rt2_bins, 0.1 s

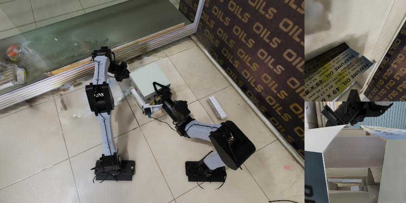R 340 35 225, 79 61 7, -5 -4 100, 87. L 489 162 129, 10 -75 -65, 48 -54 69, 0. Camera -112 46 927, 48 0 -88, 1 -100 1

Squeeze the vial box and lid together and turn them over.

0 127 128 121 129 127 128 30 128 128 128 128 128 128 254
